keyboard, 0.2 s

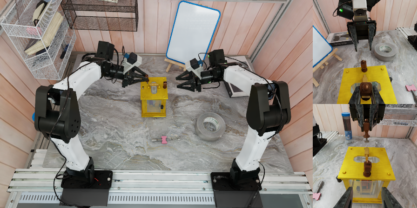R 114 636 522, -97 25 -4, -5 -3 100, 37. L -33 598 514, 96 29 2, 0 7 -100, 14. Camera 839, 2 84 54, 100 -2 0

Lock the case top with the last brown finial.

L> a2 f2 x14
